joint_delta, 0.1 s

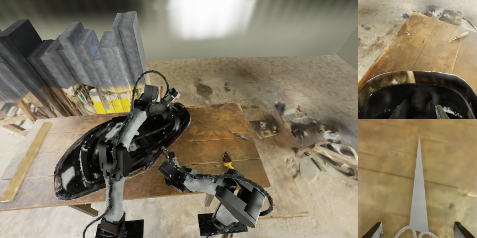R joints 50 83 35 -14 20 33, 239 -33 32, 54 11 -83, 21 -98 0, 75. L joints -21 127 124 -41 36 28, 505 -66 230, 33 -76 -56, -91 -42 3, 35. Camera -106 -53 892, 63 -3 -77, -8 -100 -3

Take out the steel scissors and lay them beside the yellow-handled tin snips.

R501504500502508502499 L496497499516512513465
